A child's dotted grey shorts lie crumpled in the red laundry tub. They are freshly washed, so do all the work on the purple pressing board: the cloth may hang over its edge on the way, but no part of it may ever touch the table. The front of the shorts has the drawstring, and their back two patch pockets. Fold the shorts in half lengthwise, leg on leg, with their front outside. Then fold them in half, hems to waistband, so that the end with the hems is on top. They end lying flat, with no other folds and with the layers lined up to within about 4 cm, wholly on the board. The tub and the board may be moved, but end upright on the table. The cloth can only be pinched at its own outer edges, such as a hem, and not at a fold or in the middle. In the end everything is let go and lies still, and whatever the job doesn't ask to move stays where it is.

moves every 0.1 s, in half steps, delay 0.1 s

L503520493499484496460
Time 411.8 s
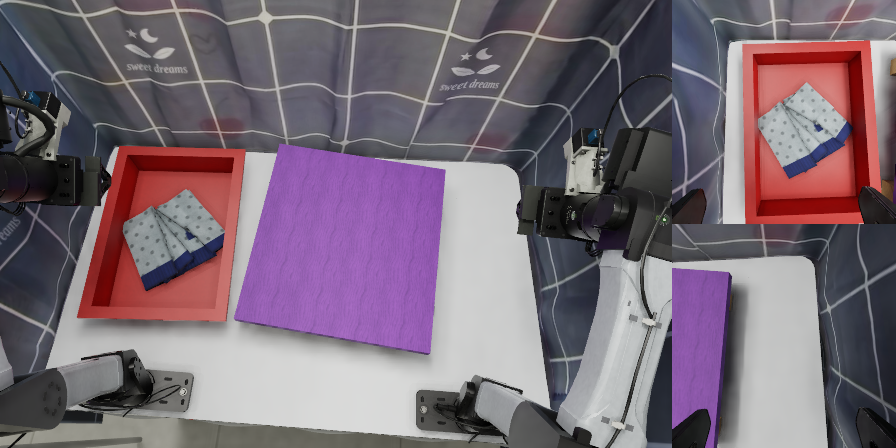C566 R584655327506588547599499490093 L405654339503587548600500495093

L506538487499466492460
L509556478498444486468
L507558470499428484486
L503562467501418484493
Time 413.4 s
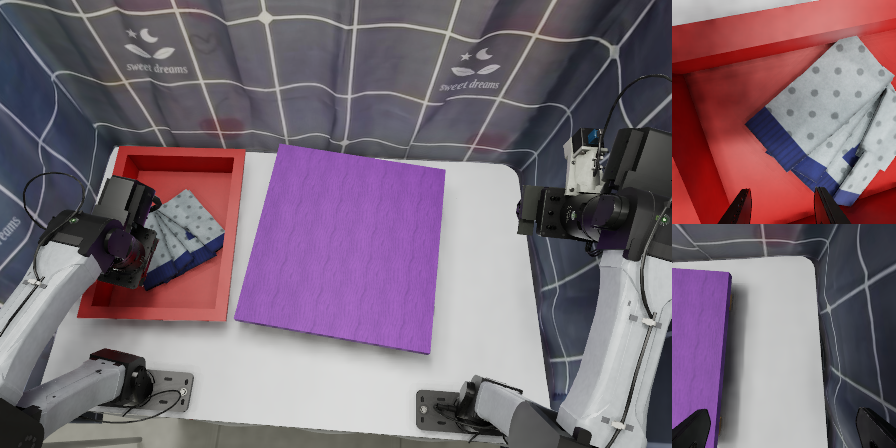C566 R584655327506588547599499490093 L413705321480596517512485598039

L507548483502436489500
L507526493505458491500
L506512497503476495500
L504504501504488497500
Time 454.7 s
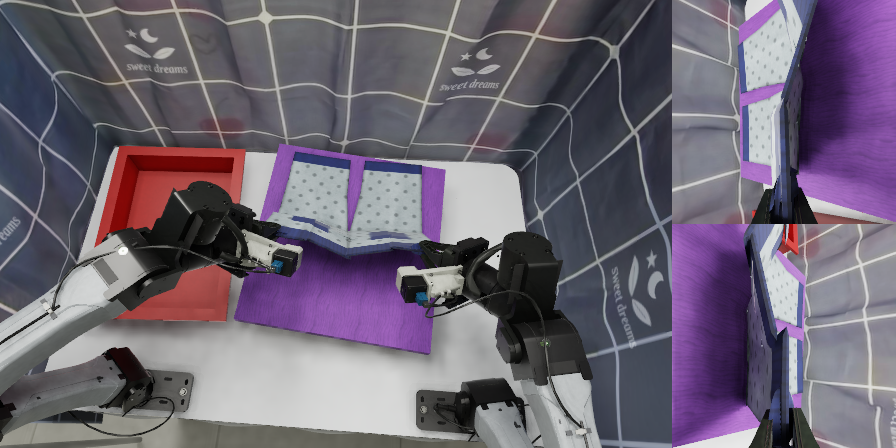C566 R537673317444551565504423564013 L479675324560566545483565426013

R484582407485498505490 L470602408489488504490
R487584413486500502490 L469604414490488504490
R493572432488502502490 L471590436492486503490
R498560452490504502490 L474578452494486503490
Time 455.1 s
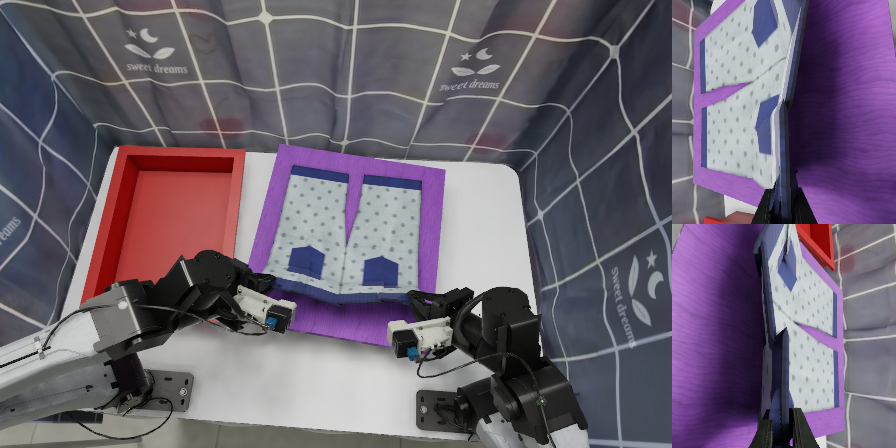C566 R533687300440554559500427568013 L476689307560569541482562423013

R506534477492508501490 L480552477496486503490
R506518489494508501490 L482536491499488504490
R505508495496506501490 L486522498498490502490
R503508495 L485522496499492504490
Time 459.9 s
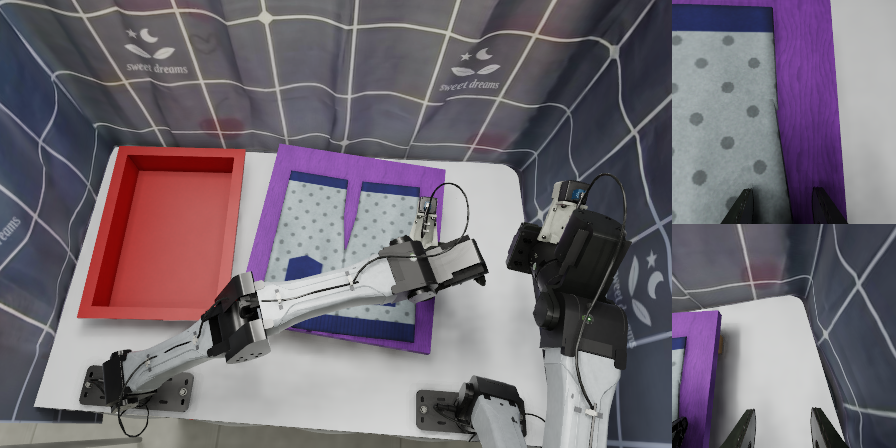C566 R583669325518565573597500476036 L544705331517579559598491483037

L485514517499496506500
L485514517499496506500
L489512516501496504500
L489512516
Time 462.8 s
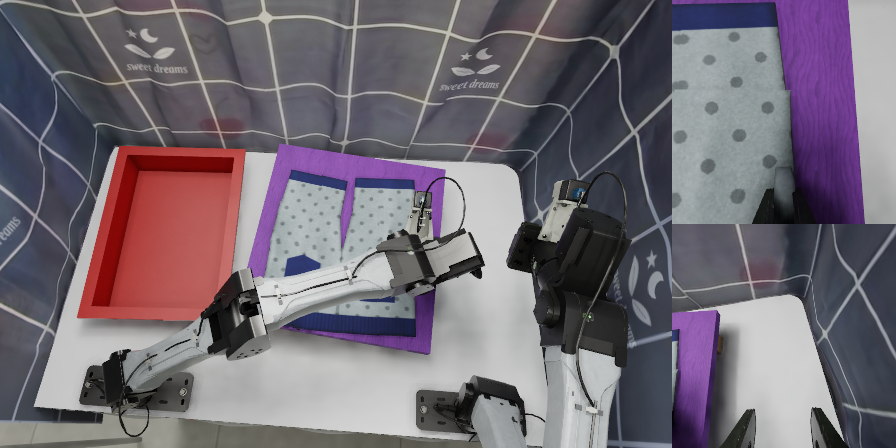C566 R583669325518566573597500476036 L542706334514579560599493486012

L498508498
L496508499
L496508499
L495480497498500498490
L493454497497500494490
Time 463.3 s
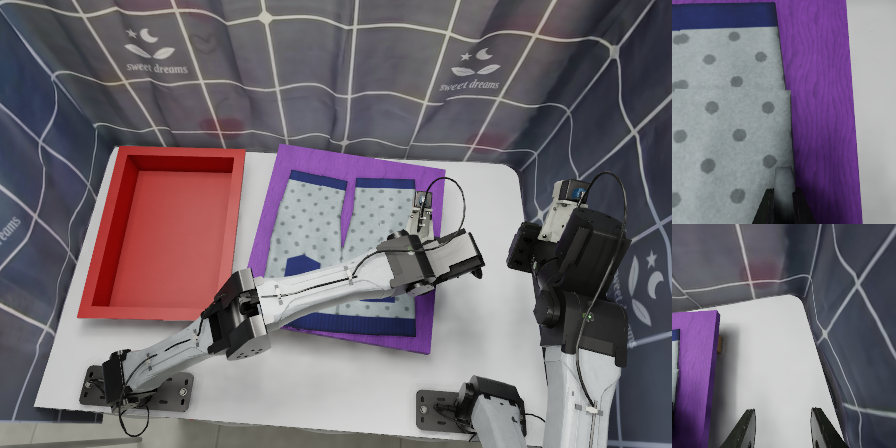C566 R583669325518566573597500476036 L542706334515579560599492486012

L493418497496500487490
L494382501498500476490
L479346510504498473490
L460314517508498474490
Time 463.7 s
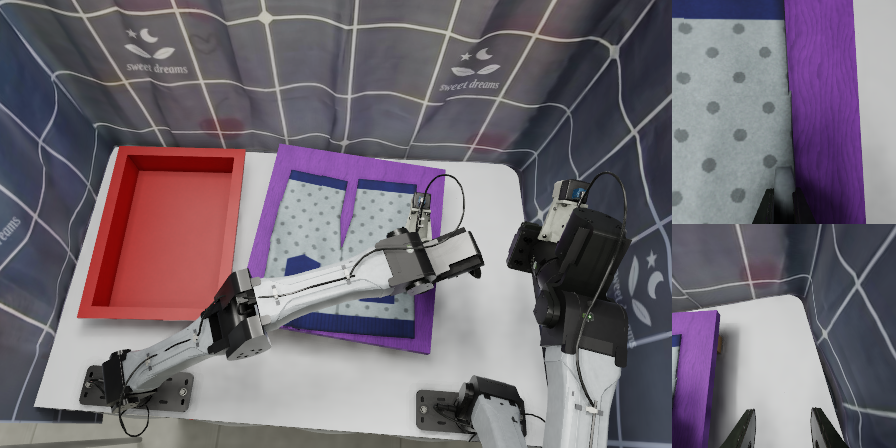C566 R583669325518566573597500476036 L540705331514583554599493485012

L435288523511496472490
L417272536514496465490
L387288541517496471490
L373320540517496479490
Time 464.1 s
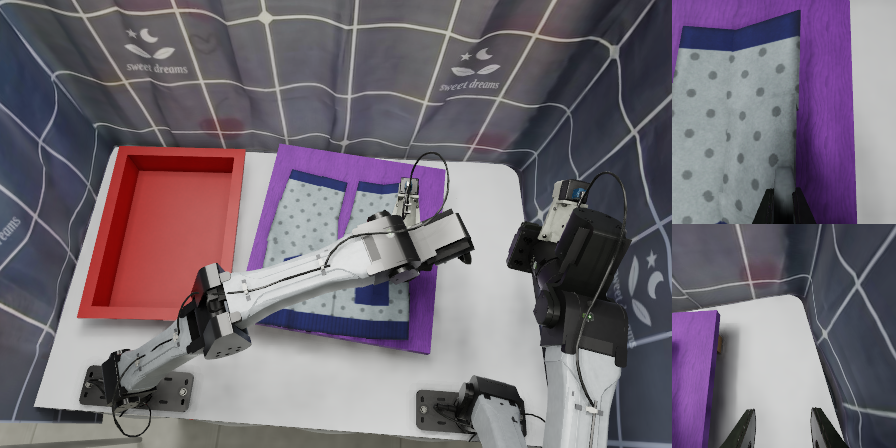C566 R583669325518566573597500476036 L532689331518584552598488486012

L362366537513498484490
L362396535513500482490
L359430532511500472490
L363452527509500460490
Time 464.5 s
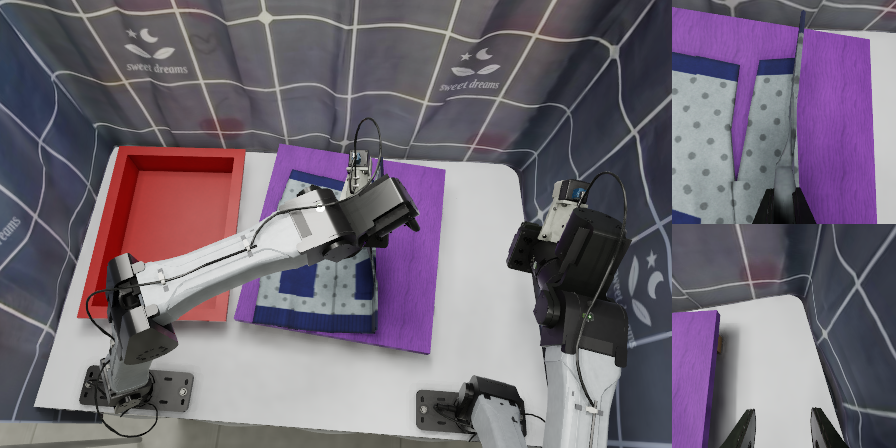C566 R583669325518566573597500476036 L511679337524582552597479488012

L371472520505500444490
L385484515502500431490
L398500507499502423490
L407512502495504422490
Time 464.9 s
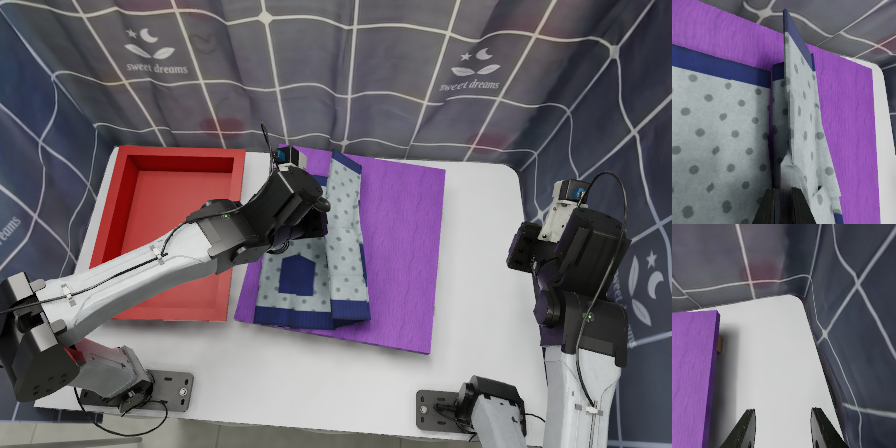C566 R583669325518566573597500476036 L492685342549569553584447491012

L416528496493506420490
L420542493491506420490
L433540489489506435490
L447536485487506449490
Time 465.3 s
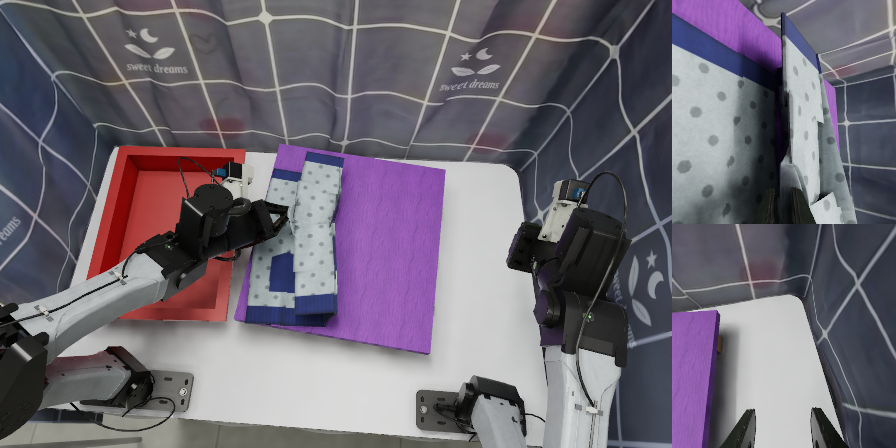C566 R583669325518566573597500476036 L479694344574542552553415493012

L471518485489506469490
L487496492493504483490
L496462503506500489490
L496450511512498490490
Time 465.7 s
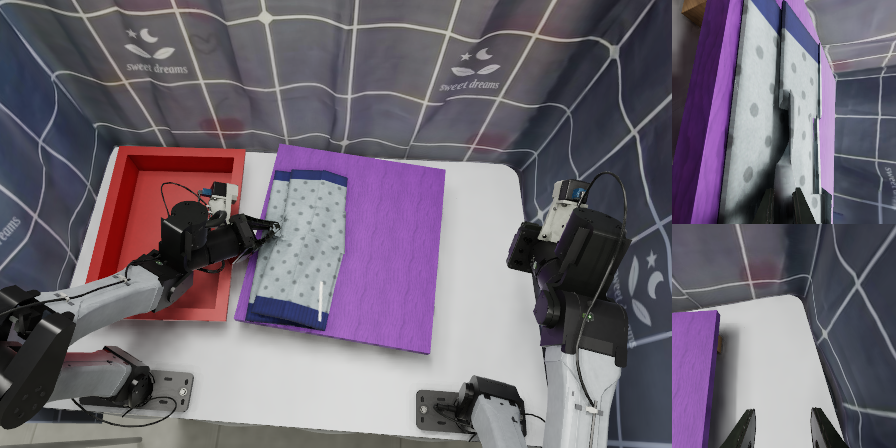C566 R583669325518566573597500476036 L476702341579540546545411501012

L492454515513496494490
L492454515515494493490
L494456515515494493490
L496462513511496496490
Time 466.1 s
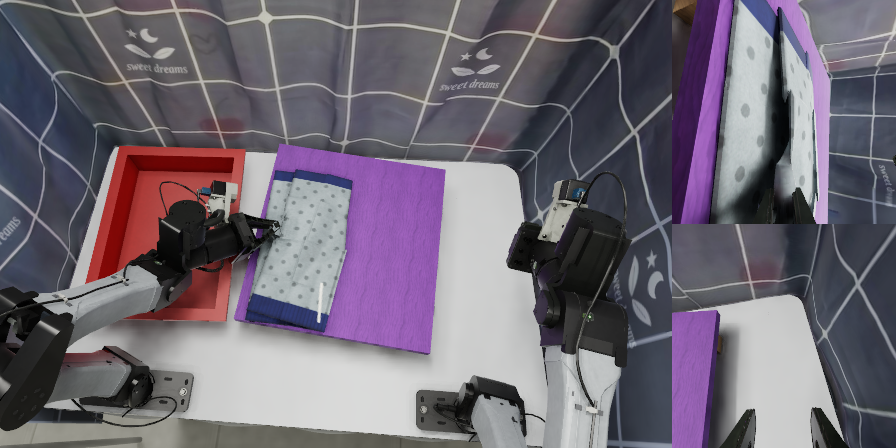C566 R583669325518566573597500476036 L476700341580537546542409499012

L493480509506496499490
L495488509
L499490508
L501492506
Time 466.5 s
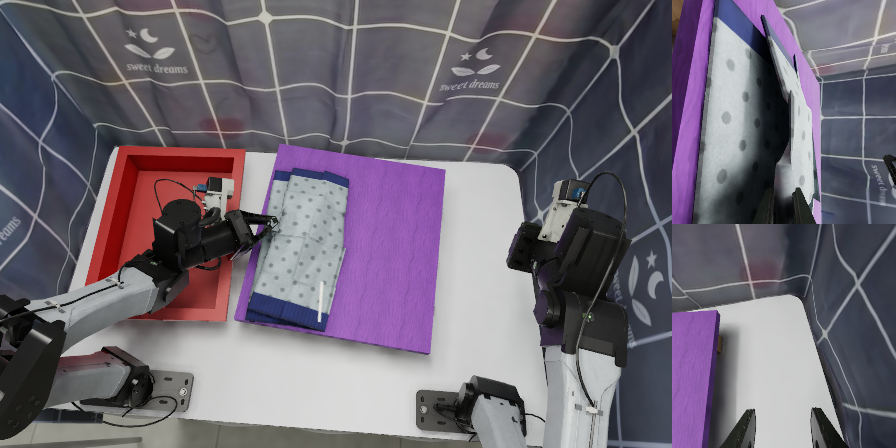C566 R583669325518566573597500476036 L475697341580535548541409497012

L501492506
L501492506
L501492506
L501494504
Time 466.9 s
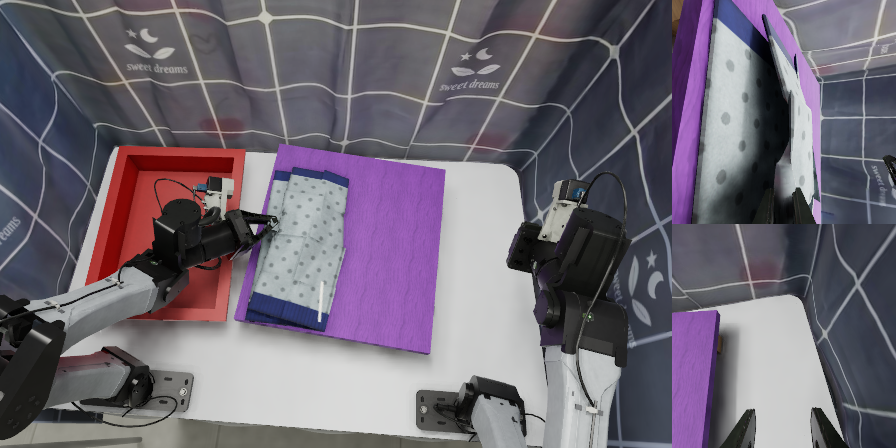C566 R583669325518566573597500476036 L475697342580535548541409497012

L500496502
hold
hold
hold
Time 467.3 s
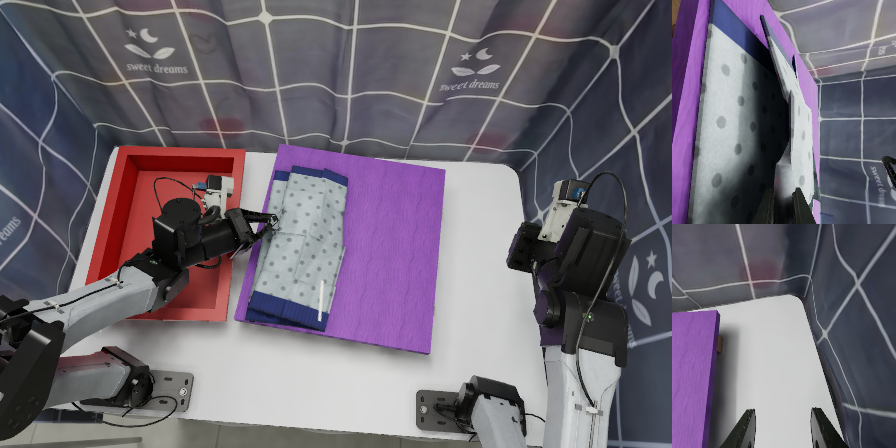C566 R583669325518566573597500476036 L475696342580534549541409497012

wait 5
L490500500
L480500499
L471500499
L470504493
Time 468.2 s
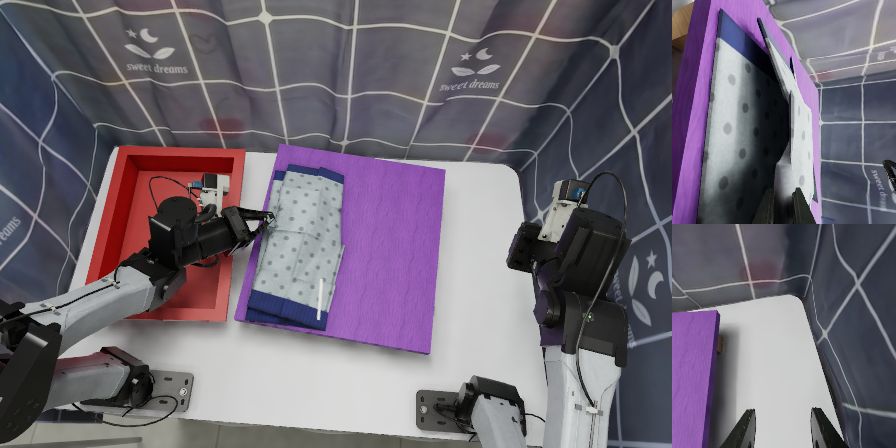C566 R583669325518566573597500476036 L473696344579534551542409497012

L482510487498506500490
L493516481496508499490
L501520480494508499490
L501522480494506501490
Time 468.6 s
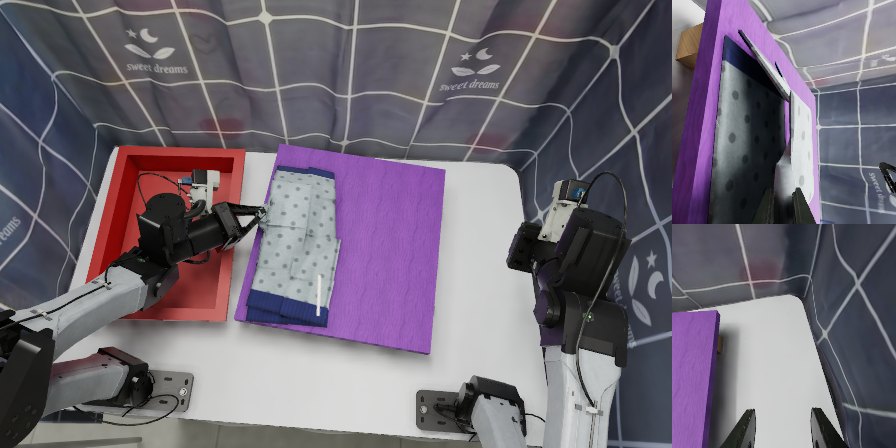C566 R583669325518566573597500476036 L470694345579533552541409495012

L499522482494506501490
L499522482494506501490
L499520484494504501490
L500516488
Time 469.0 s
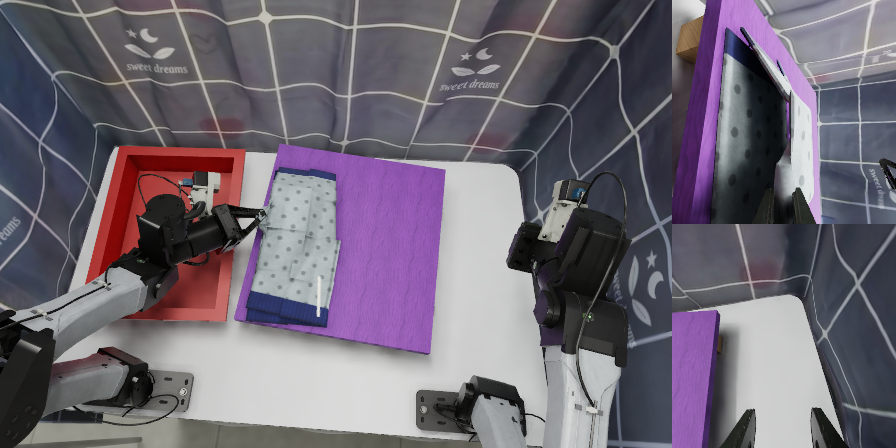C566 R583669325518566573597500476036 L470695343579533551541409495012

L501508494
L502504498
hold
hold
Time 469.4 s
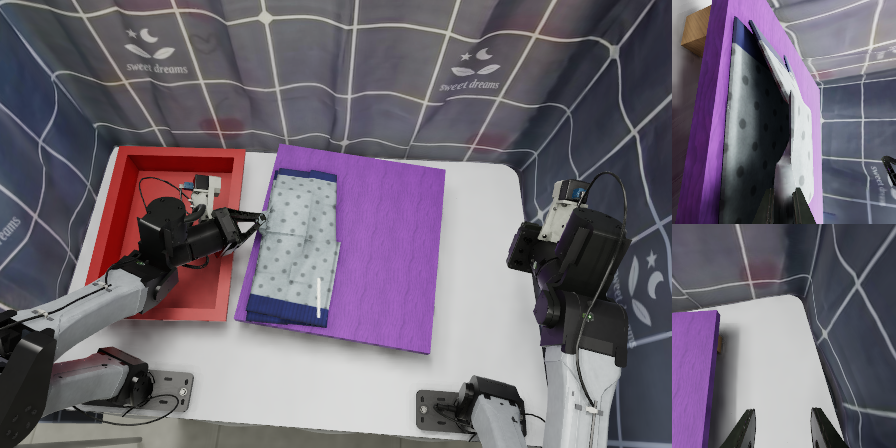C566 R583669325518566573597500476036 L470696342580534550541409496012

R479502497497498507464 L500502500498500500532
R459504497494498515464 L500502500498500500532
R435504497494496523488 L482484487489500516521
R425502499493498530500 L463466476479500532500
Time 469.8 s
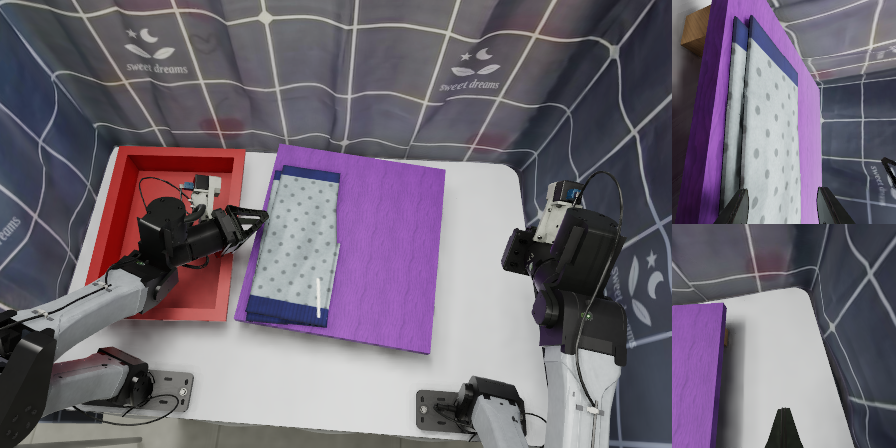C566 R578670324512570571598504479000 L469701339578543546546411505042

R420504495491500532500 L471430497504514536500
R420506495490502534500 L486418525528530534500
R420510493488504537500 L500446538540548534500
R420512493488504537500 L511468541546564533500
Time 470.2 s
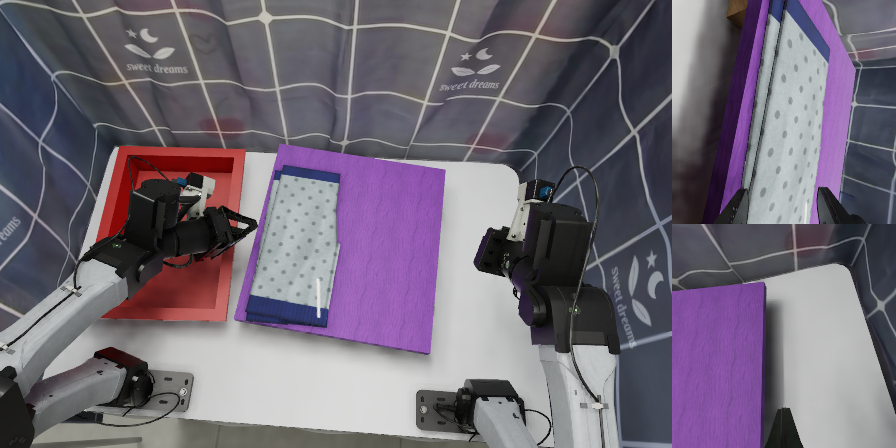C566 R564671323498575566597518482000 L464693337572559536563422502042

R415516490488504538500 L522478549550574532500
R415516488486502539500 L528478556554578529500
R412522484485502541500 L534476567555580527500
R412528482483500541500 L534478571555580527500
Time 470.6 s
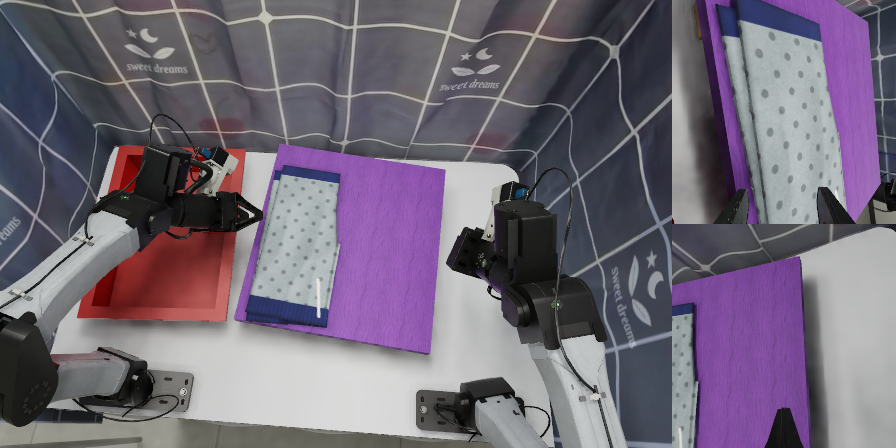C566 R552673322485578561592533481000 L468693344572567518569436466042

R411534478481498542500 L535480577555582527500
R411542478478498540500 L538482579555582527500
R411550475476496540500 L542486578555584525500
R412552472476496540500 L542492578555582527500
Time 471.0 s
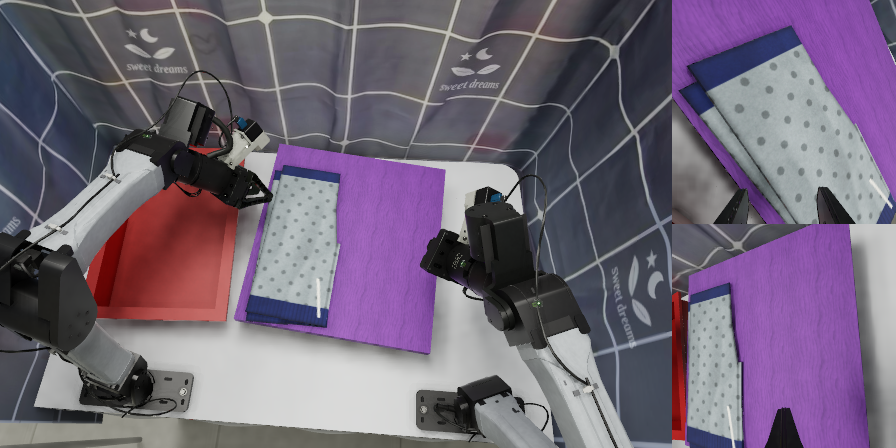C566 R538675320468576556585550481000 L472691355566575504555454430042

R413554468474496539500 L543498572556582529500
R413552466474496539500 L540502568556582531500
R415554466472496539500 L536504559554582531500
R419556463472496537500 L531508554552580534500
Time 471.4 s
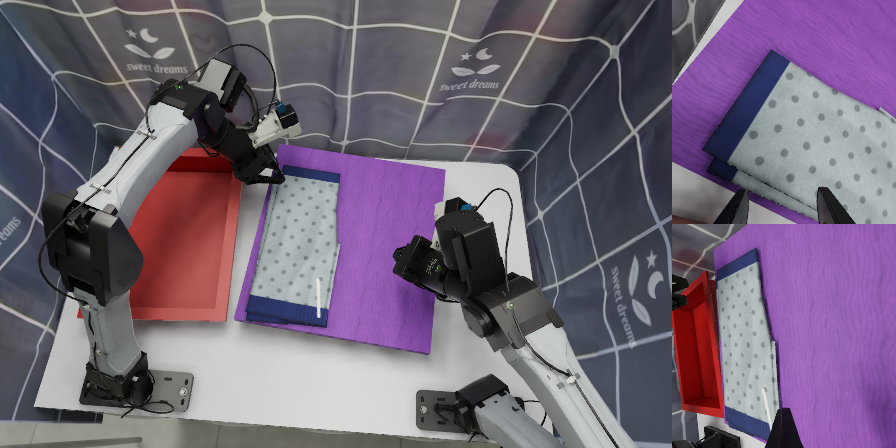C566 R525680318451571550574565480000 L478690364555583495526477406042

R420558461470494538500 L529520540548574530500
R420558459470494538500 L530530532543566527500
R422562456471494531500 L521558519528544522500
R423564452472494525500 L516582513517526515500
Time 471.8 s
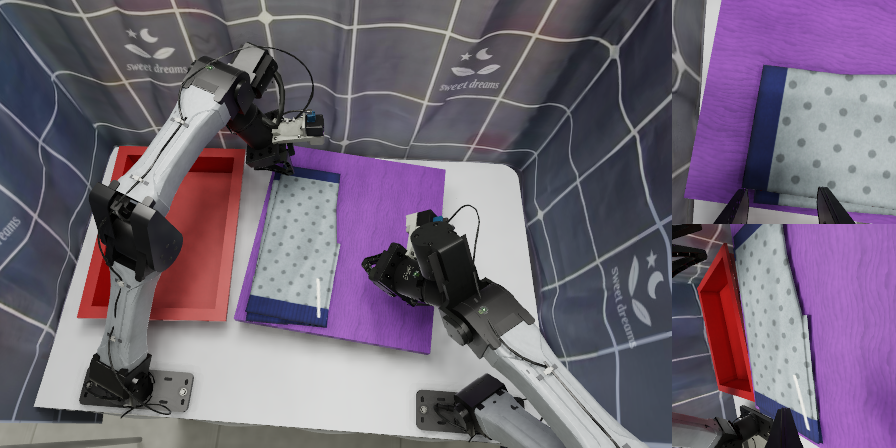C566 R513685315438564544562575477000 L483692368544590496497497400042

R431570453478496514500 L505586505506512511500
R437572454481500507500 L497574492498506511500
R455568461486504500500 L499542494501504506500
R471562472489508496500 L501524496
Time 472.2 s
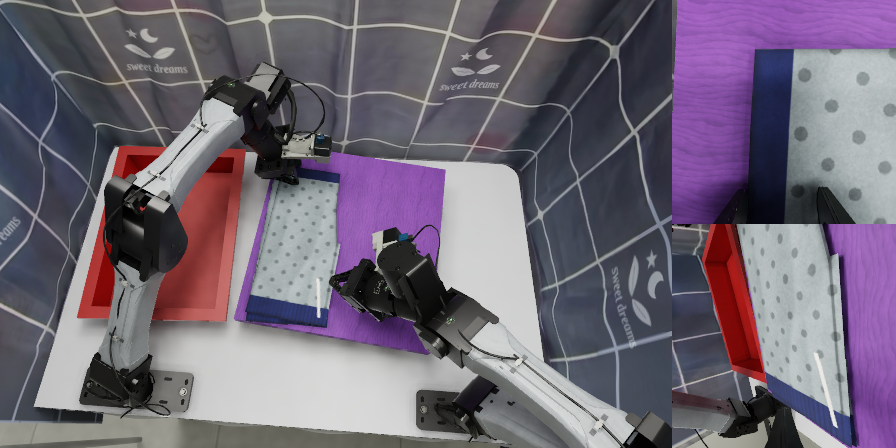C566 R499692308428560535554580475000 L484705370540592496489500401042

R491548485493508493500 L501514496
R503538493495508493500 L501514496
R507530495497506494500 L501514496
R507526493497502496500 L501514496
